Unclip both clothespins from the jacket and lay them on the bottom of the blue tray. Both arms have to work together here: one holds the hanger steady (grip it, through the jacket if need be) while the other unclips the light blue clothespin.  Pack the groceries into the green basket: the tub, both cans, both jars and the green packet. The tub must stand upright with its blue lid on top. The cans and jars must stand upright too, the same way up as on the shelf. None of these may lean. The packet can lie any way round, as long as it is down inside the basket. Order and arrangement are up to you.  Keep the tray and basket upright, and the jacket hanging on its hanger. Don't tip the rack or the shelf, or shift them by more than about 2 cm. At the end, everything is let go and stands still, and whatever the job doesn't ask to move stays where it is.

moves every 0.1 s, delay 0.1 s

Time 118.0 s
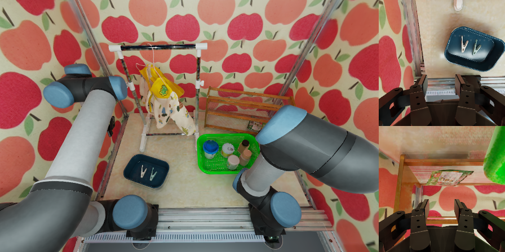C550 R617692400521547586403500524040 L399644358500597474600500501044

R529501507510496499500
R535506516515495498500
R527514532517495497500
R517521544518496496500
R504526553514497497500
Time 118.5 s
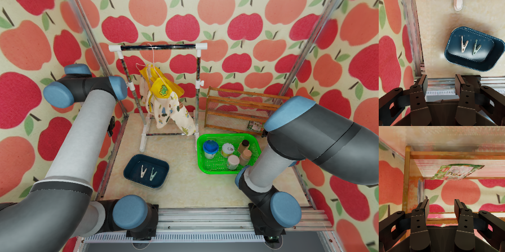C550 R625692404518537591402499520040 L399644358500597474600500501044

R493528558510498498500
R489528561504499500500
R487528562500499500500
R491526560
R494525558
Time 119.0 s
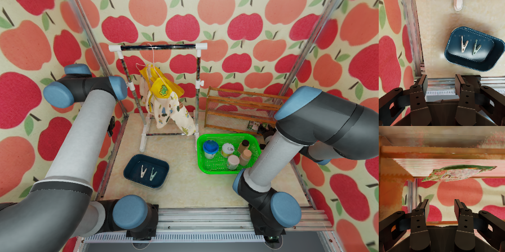C550 R625700419517528594402500518040 L399644358500597474600500501044

R498520552
R501516546
R502512542500501500500
R503510539
R504508535
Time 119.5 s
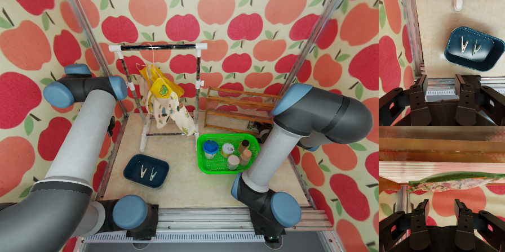C550 R624706436517529594402500517040 L399644358500597474600500501044

R504506532500502501500
R503504523
R502503515
R501502508
R500501504
